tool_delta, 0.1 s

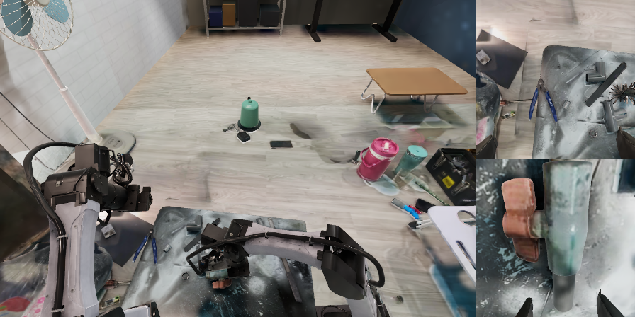R -6 794 243, -2 100 1, -17 -1 99, 48. L -300 553 347, 2 89 45, 100 -3 0, 92. Camera 848, 0 73 68, 100 0 0

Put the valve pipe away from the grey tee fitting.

R496500514501499503499 L500500500
